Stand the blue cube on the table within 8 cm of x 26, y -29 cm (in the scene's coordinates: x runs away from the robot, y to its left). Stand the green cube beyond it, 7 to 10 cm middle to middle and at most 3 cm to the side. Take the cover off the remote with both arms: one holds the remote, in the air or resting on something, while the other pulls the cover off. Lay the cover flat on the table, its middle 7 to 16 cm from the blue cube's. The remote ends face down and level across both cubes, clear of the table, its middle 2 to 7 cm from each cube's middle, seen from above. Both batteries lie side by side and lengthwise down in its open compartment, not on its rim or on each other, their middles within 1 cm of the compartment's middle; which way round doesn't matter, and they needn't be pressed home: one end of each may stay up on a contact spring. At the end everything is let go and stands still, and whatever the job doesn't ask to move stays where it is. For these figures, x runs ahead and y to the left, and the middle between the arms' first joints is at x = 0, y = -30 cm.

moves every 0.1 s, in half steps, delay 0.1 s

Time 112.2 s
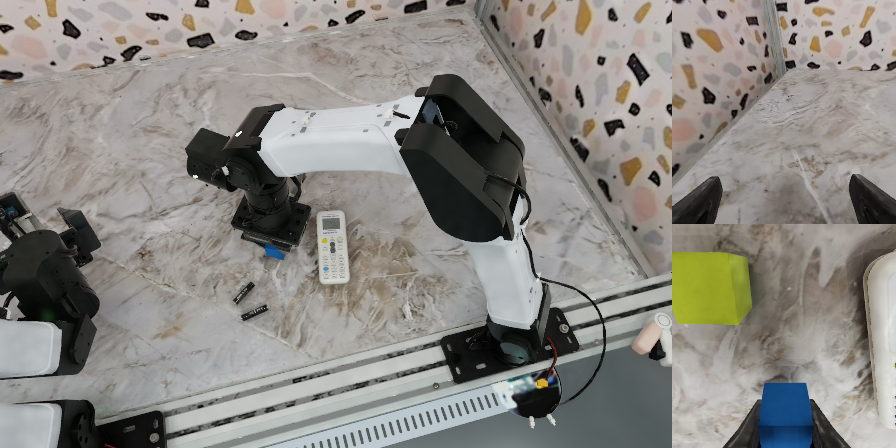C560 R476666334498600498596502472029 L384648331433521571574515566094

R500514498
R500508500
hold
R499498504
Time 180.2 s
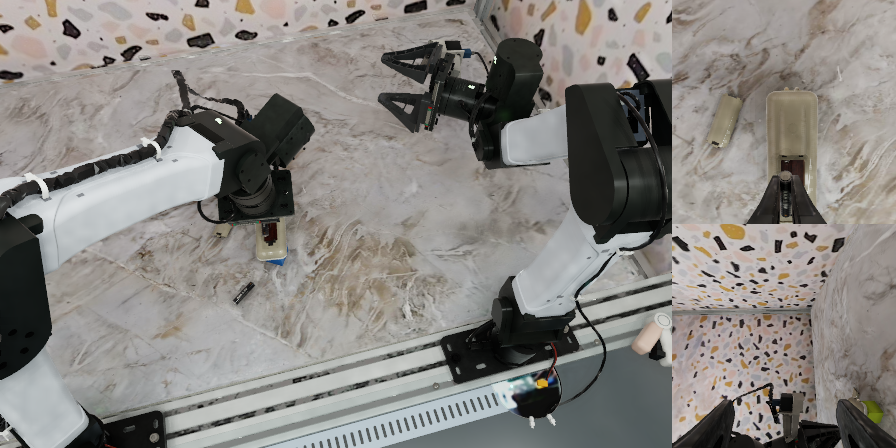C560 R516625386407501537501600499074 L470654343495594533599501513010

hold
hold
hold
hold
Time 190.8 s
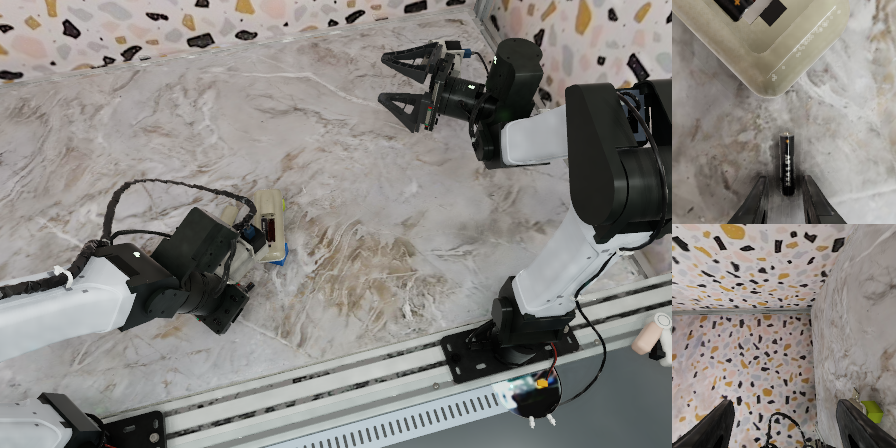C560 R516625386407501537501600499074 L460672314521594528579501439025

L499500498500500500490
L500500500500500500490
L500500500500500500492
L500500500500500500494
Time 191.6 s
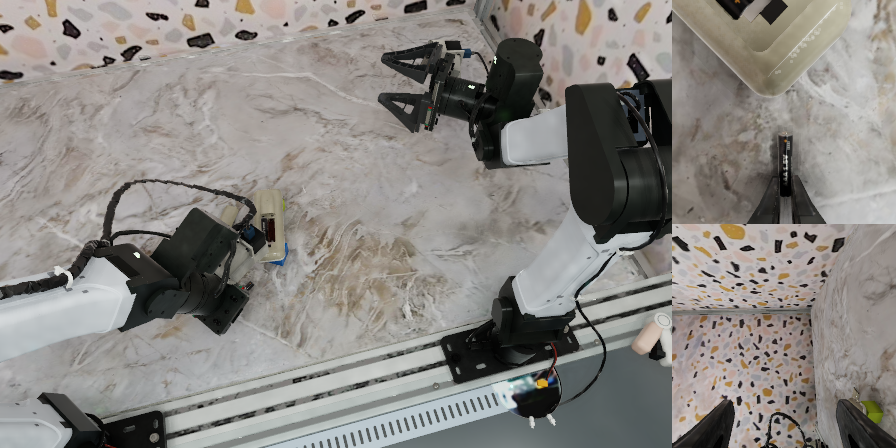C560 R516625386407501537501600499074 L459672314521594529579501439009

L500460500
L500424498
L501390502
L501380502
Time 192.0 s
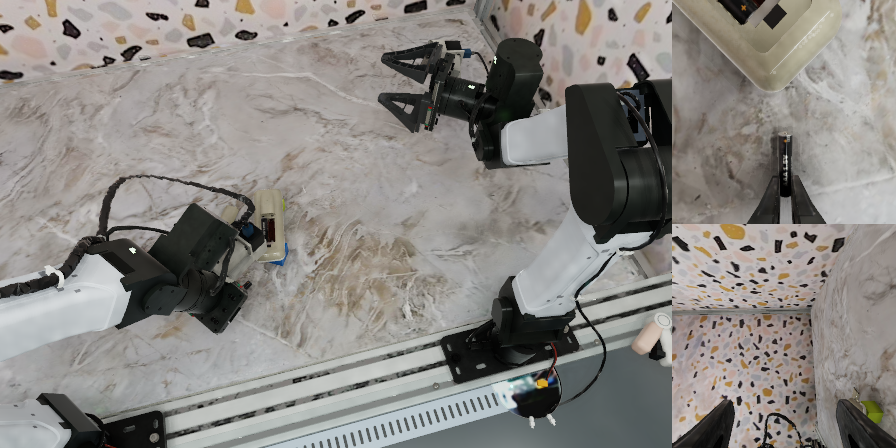C560 R516625386407501537501600499074 L459667314521594528579501439010

L495392495
L487444484495500505500
L486480482492500506500
L487502484495500505500
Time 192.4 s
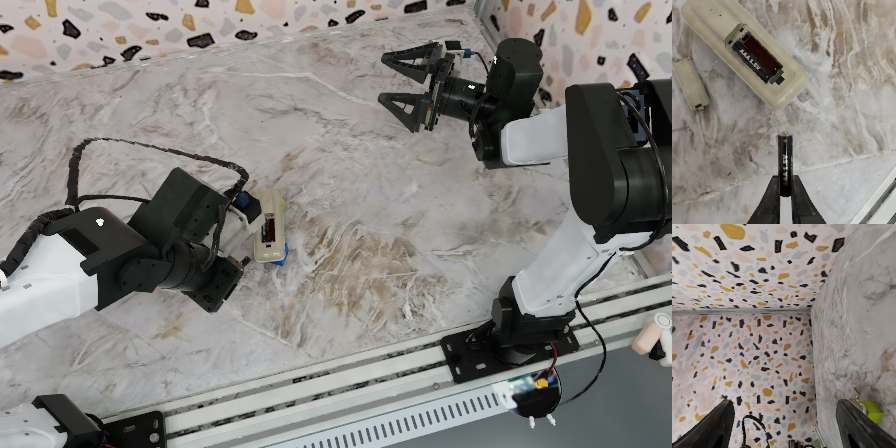C560 R516625386407501537501600499074 L461653315523593530579501439010

L492506490
L495506495
L495504495
hold
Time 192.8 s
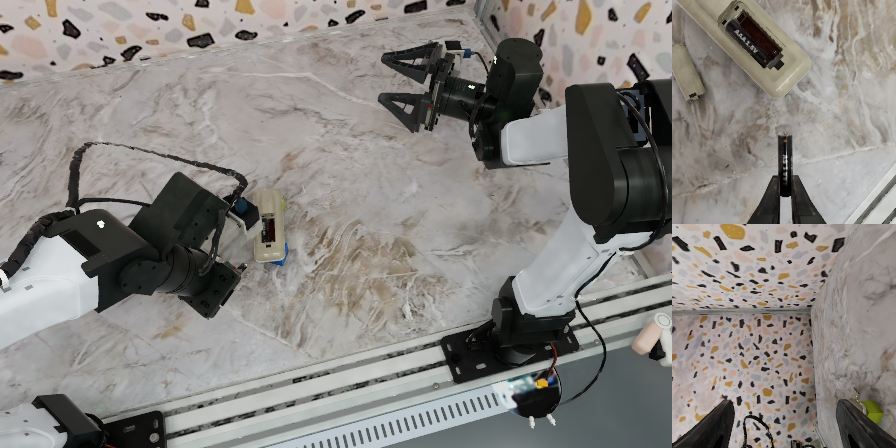C560 R516625386407501537501600499074 L460655314521594528579501439010

L500496502
L500494502
L500494502
L500494502
L500494502
L500494502
L500494500
L502494500
L502494500
L500494502
L500494502
L508490510494490499500
L515486520490482499500
L524478535481468501500
L530474543477458502500
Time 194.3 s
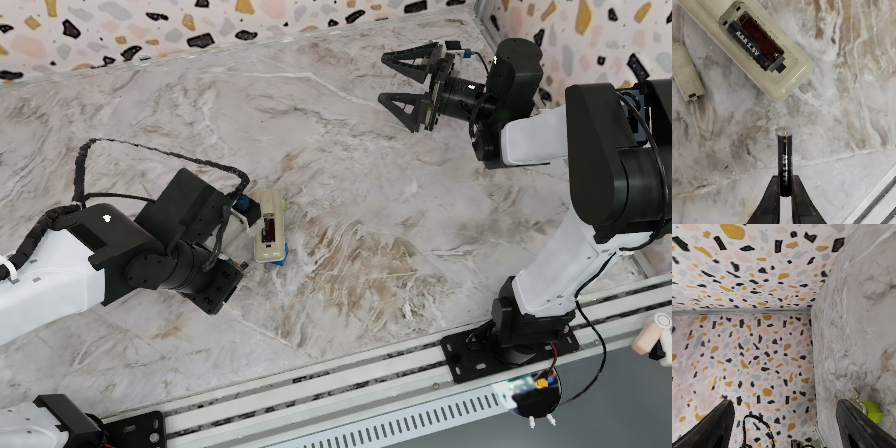C560 R516625386407501537501600499074 L461655315519594526581500442010

L529474540472450503500
L524478535470446505500
L518480527467444506500
L515482522467444508500
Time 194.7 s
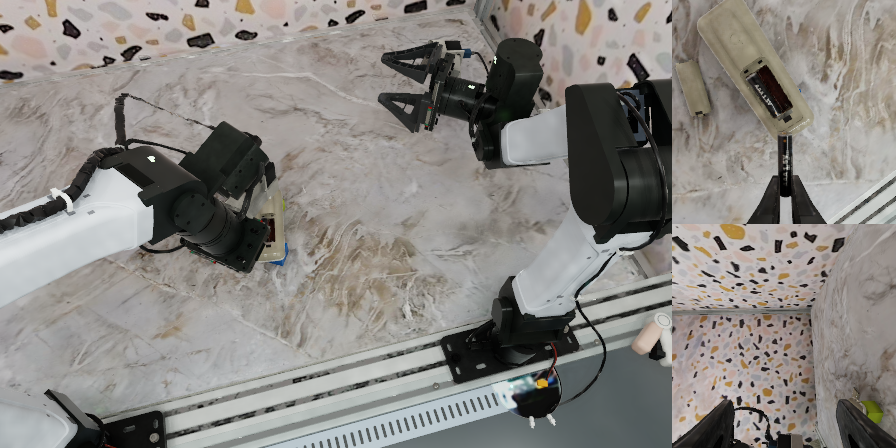C560 R516625386407501537501600499074 L468651324515597520591495460010

L510486517466442512500
L505488512466442514500
L502492509467446514500
L497494503472452513500
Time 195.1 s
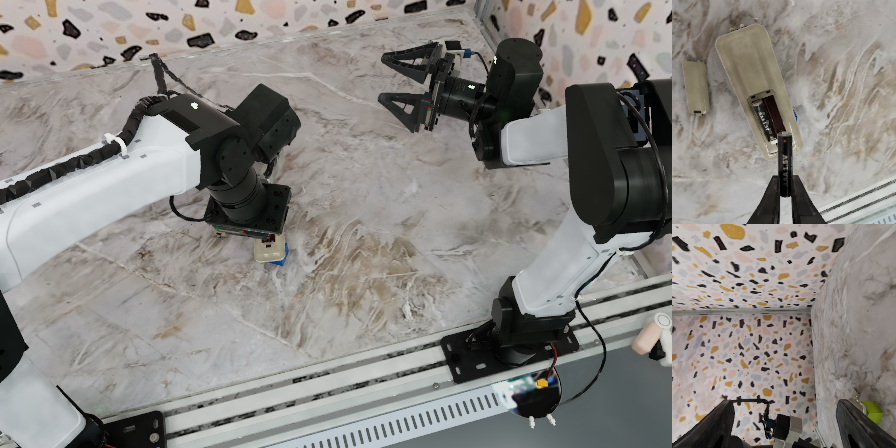C560 R516625386407501537501600499074 L473648331508599512598494484010

L494496499474460512500
L491498494479468511500
L490504489481476510500
L489512487483482508500
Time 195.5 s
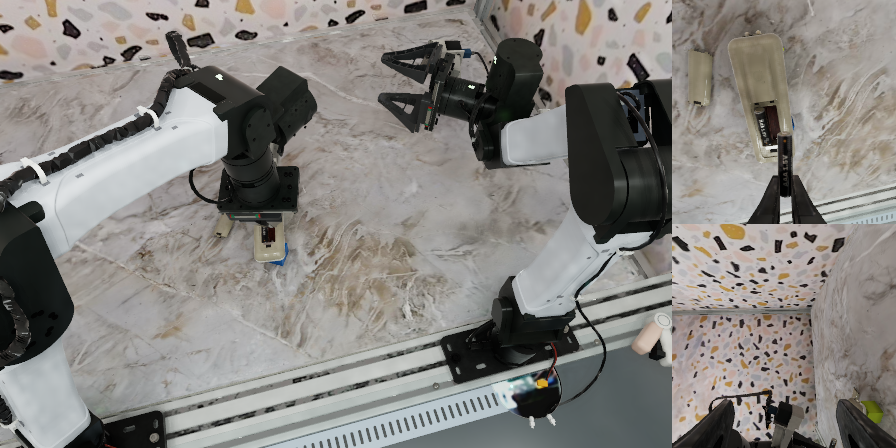C560 R516625386407501537501600499074 L474647334504600505600496500010

L491516487485484509500
L492518492488486507500
L494516492488488505500
L494510492490490506500
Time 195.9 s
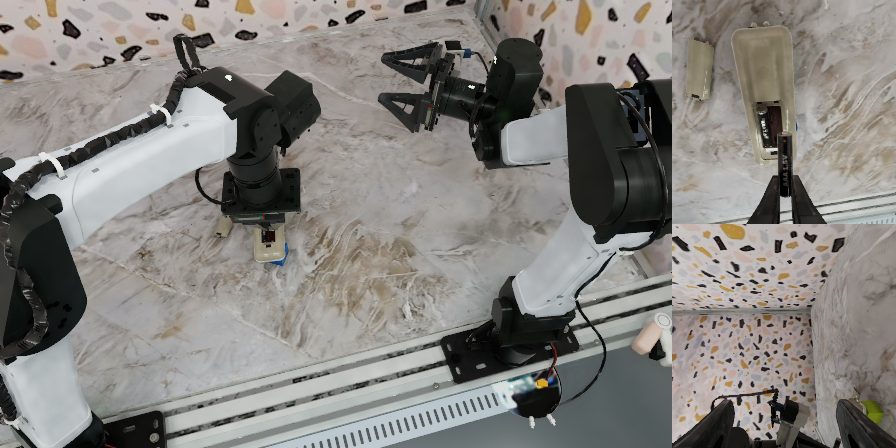C560 R516625386407501537501600499074 L474650333501600502600499505010

L494504492493492504500
L493502494493492504500
L493500494493494504500
L493500494493494502500
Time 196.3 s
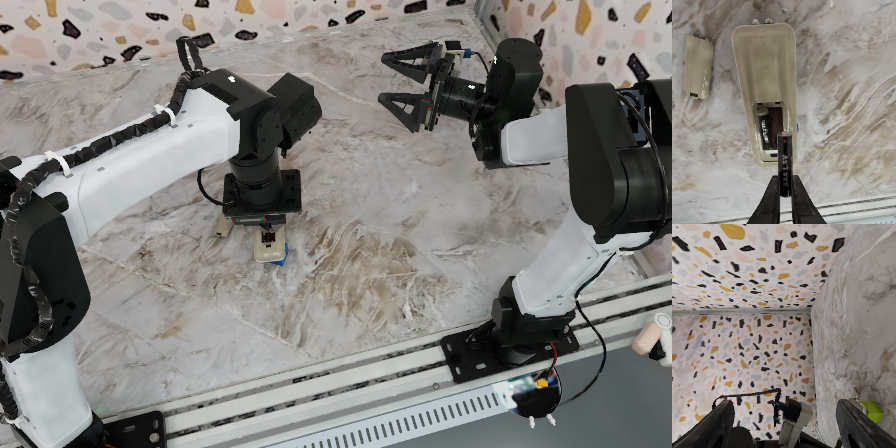C560 R516625386407501537501600499074 L474651333501600501600499507010

L494502492493494504500
L492502492493494504500
L492502492493494504500
L492502492493494504500
L492502492493494504500
L492502492493494504500
L494502492493496504500
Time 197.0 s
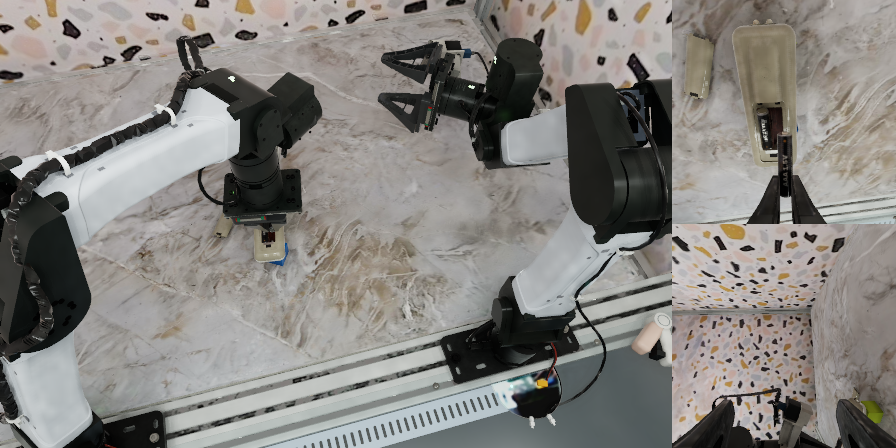C560 R516625386407501537501600499074 L474651333501600501600499508010

L493500494495496503500
L495500495
L497498495
L497498495
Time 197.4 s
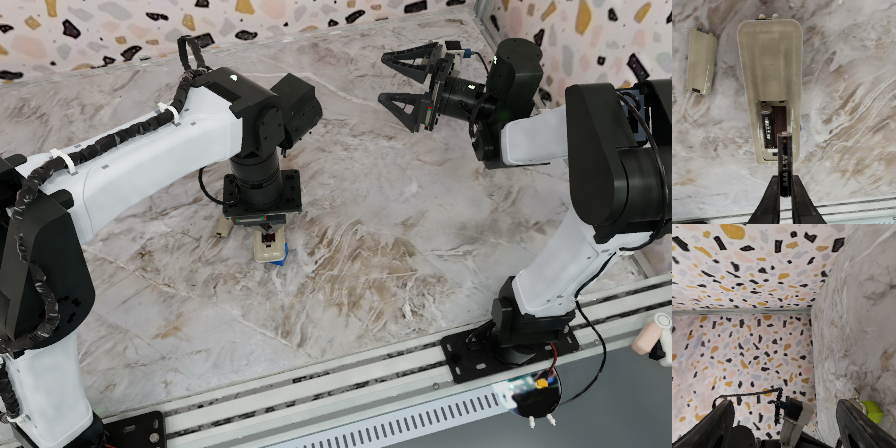C560 R516625386407501537501600499074 L474651333499600499600501510010

L497498495
L497498497
L497498497
L499498498
L499498498
L499498496
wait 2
L496506499
L496510501
L495514503
L495520503
L498526501500500502500
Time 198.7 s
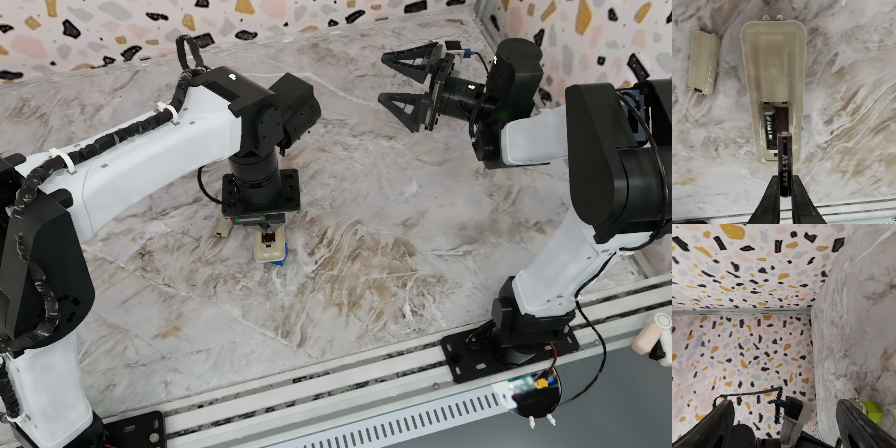C560 R516625386407501537501600499074 L473651333499600499599501511010

L498530501
L496528499
L496522499
L497516497
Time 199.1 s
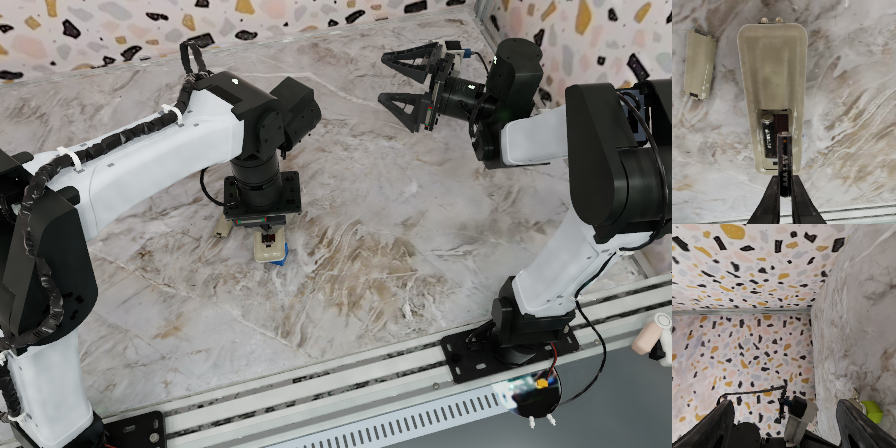C560 R516625386407501537501600499074 L473653334499600499599501511010

L497512497
L495512497
L495512497
L495512497
L495512497
L495514497
L495512497
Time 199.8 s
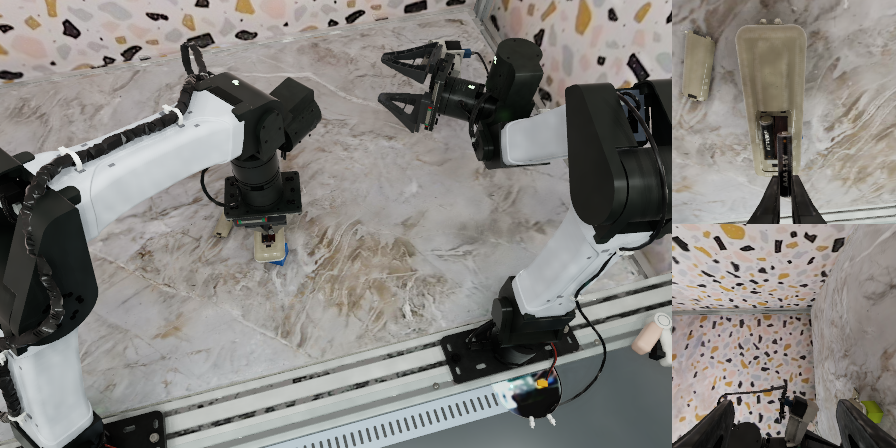C560 R516625386407501537501600499074 L474654334500600499599501511010

L495510497
L496508499
L497508497
L497508497
L497508497
L497508497
L497508497
L496508499
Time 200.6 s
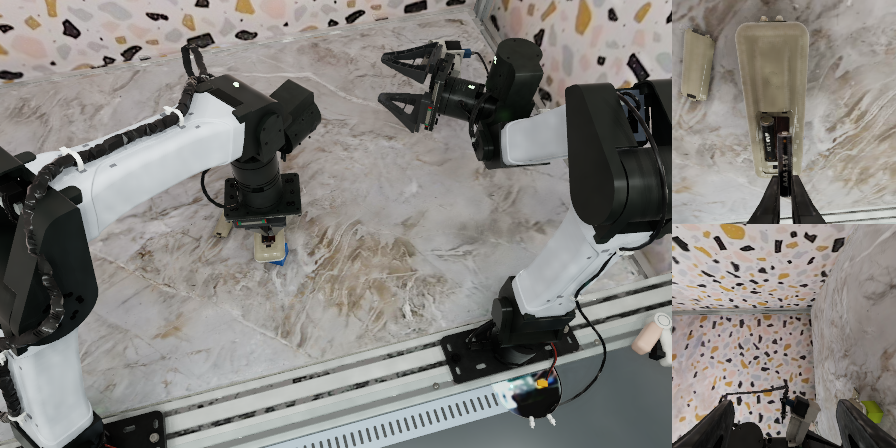C560 R516625386407501537501600499074 L473654334499600499599501511010

L498504500
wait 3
L498506501500498500500
L499510504
L499516506
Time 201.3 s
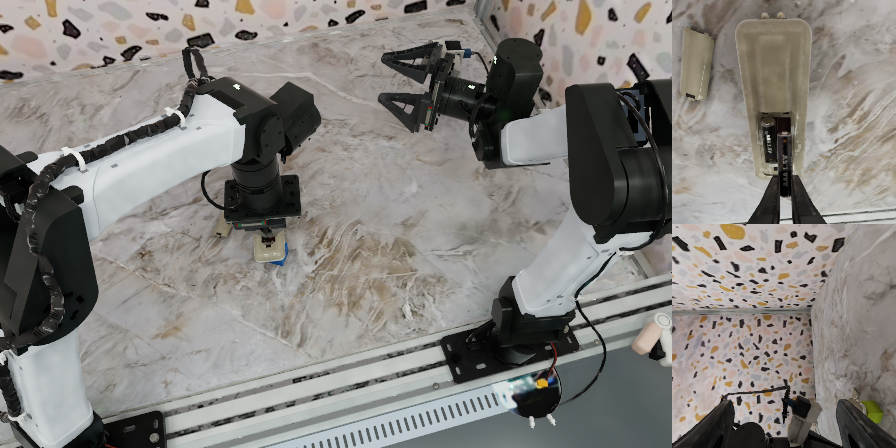C560 R516625386407501537501600499074 L473655333499600499599501511010

L498516510
L497512512
L497506514
L498502510
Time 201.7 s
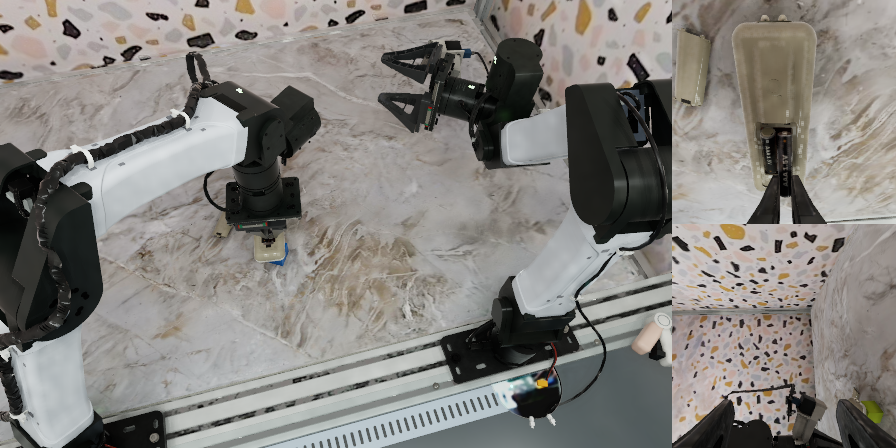C560 R516625386407501537501600499074 L473657334499600498599502512010

L500498508
L502496507
L502496507
L502494507
L502494507
L502494507
L502494507
L502494507
L502494507
L502494507
L501494504
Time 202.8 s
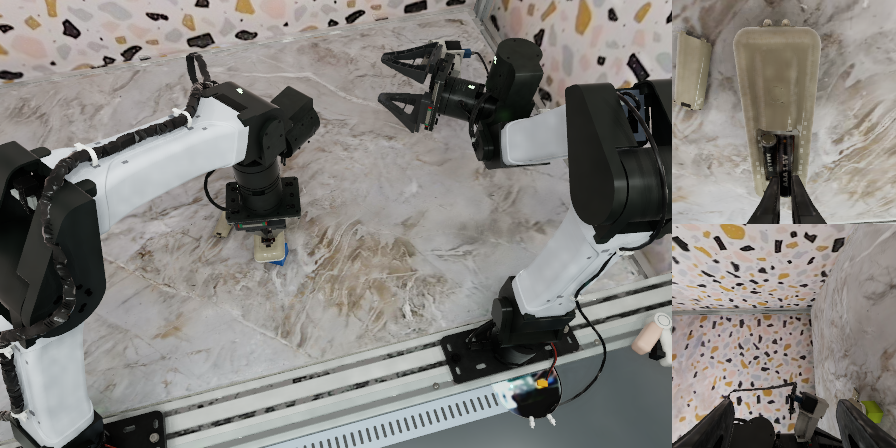C560 R516625386407501537501600499074 L473658335499600498599502512010

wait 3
L500500500
L500502500
hold
hold
L500502500500500500514
L500502500500500500511
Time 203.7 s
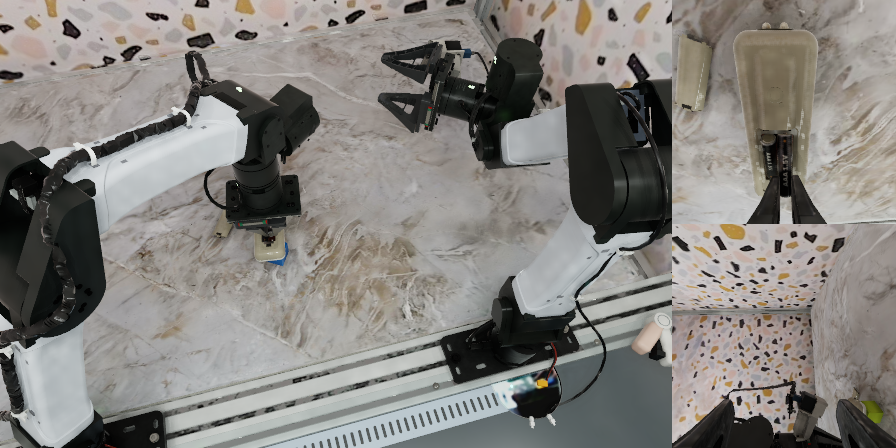C560 R516625386407501537501600499074 L473658335499600498599501512011

L500502500500500500507
hold
hold
L500502500
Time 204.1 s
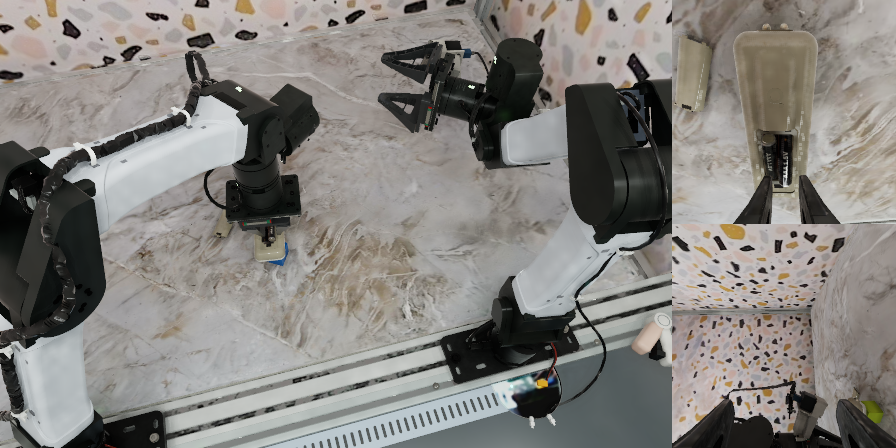C560 R516625386407501537501600499074 L473658336499600499599501512021

L500490500
L500476500
L500452500504500501506
L497434495506500501506
L495422486517500504527
L495410480532500506524
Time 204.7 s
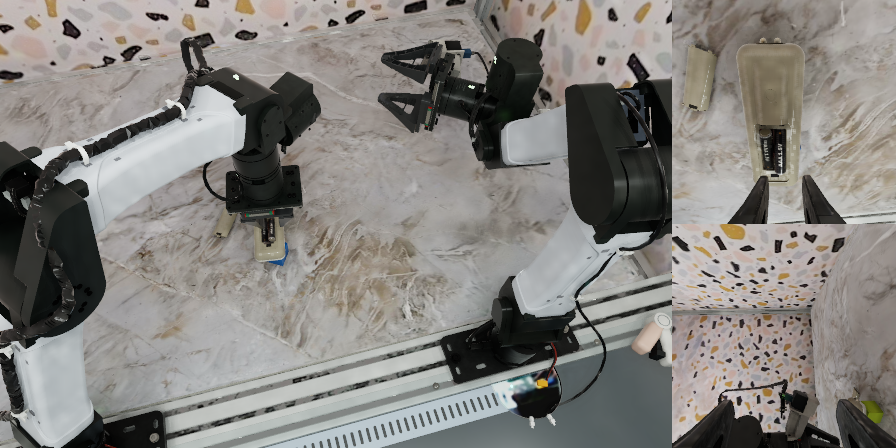C560 R516625386407501537501600499074 L473653337499600501599501512031

L494420474532498506523
L496440468524498502511
L494470474516496502506
L493490478510494502500
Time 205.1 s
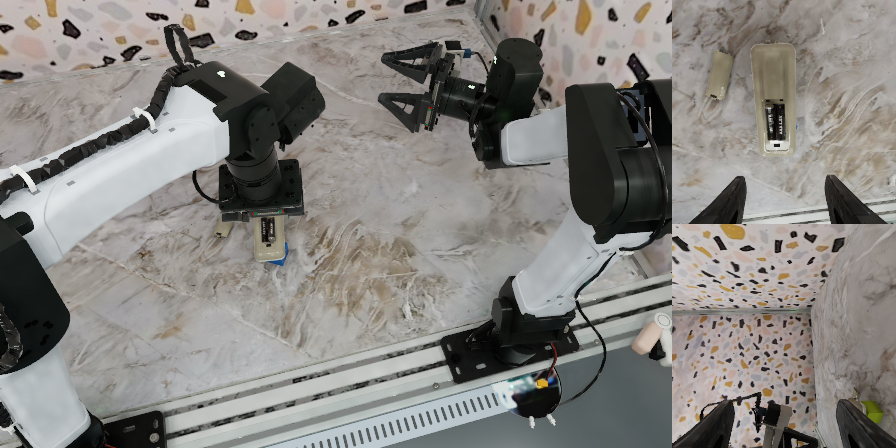C560 R516625386407501537501600499074 L474643333498599513599501510059

L497490481510496502500
L499480481513496499500
L503476478515498498500
L502476484513496497500
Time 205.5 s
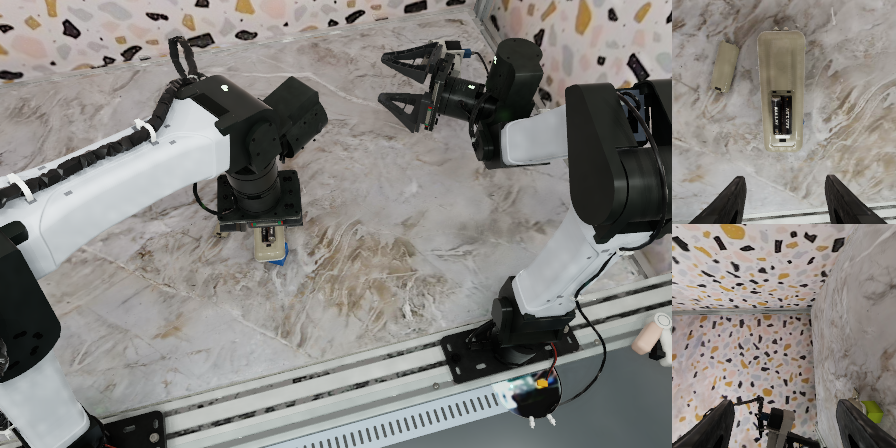C560 R516625386407501537501600499074 L473645331495599514599503511059

L500478492511496497500
L499482498509496498500
L497484497507496498500
L497484495507496498500
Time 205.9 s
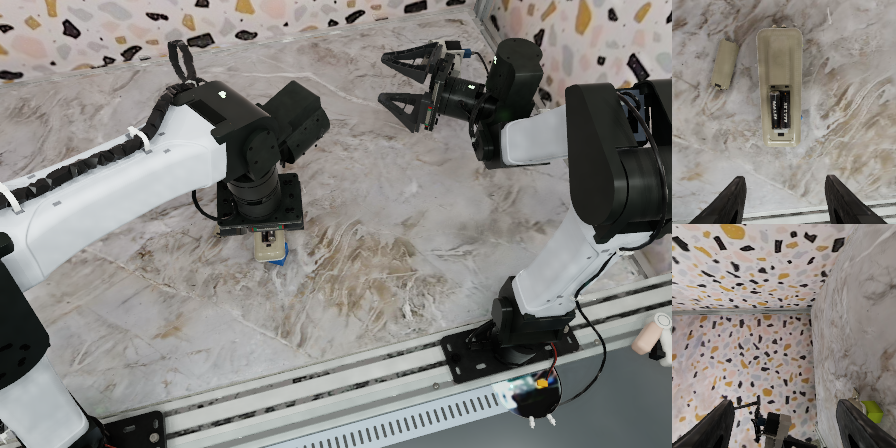C560 R516625386407501537501600499074 L473644330496599516599503511059

L497484495507498498500
L497484495507498498500
L497484495507498498500
L497484495507498498500
L497484495507498498500
L497484495507498498500
L499484496507498498500
L500490498
hold
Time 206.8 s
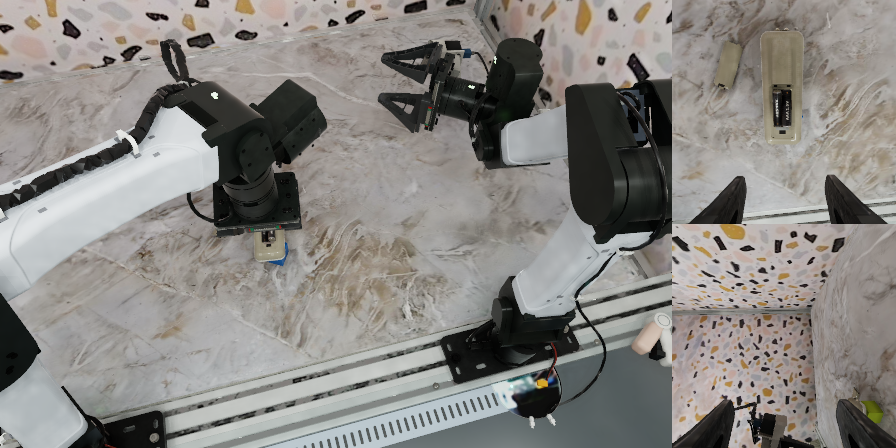C560 R516625386407501537501600499074 L473642329496598519599501512059

hold
hold
hold
hold
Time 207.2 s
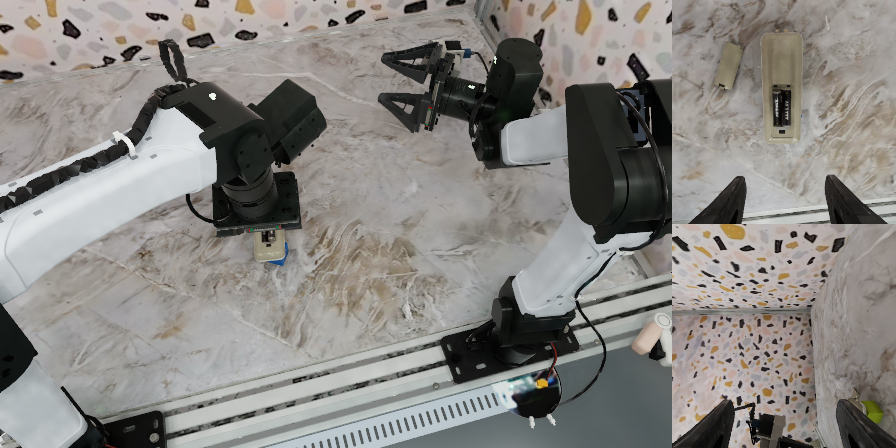C560 R516625386407501537501600499074 L473641329497598519599501513059

hold
hold
hold
hold
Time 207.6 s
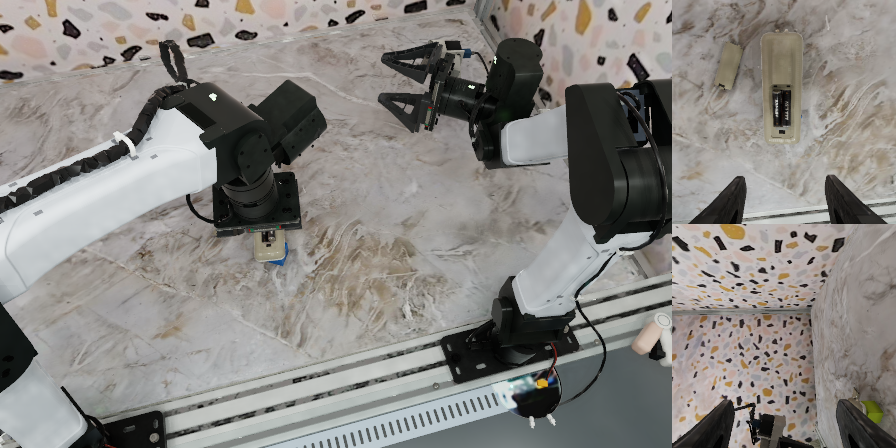C560 R516625386407501537501600499074 L473642329497598519599501513059

hold
hold
hold
hold
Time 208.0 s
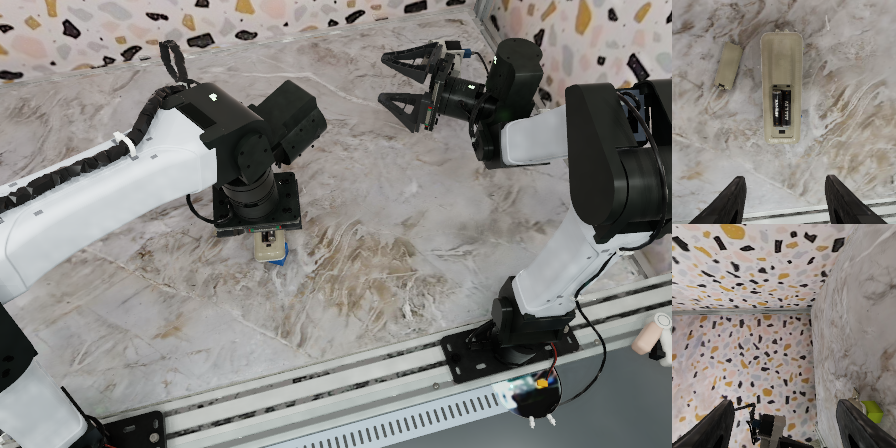C560 R516625386407501537501600499074 L473642329496598519599501513059

hold
hold
hold
hold
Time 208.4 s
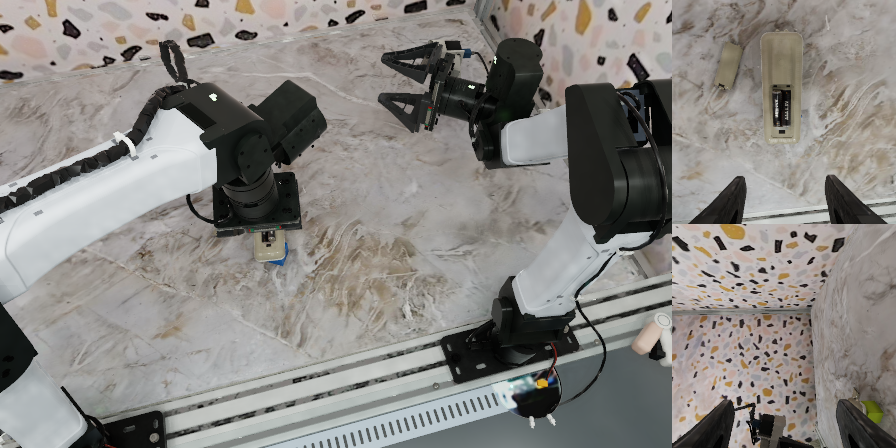C560 R516625386407501537501600499074 L473642329496598519599501513059

done
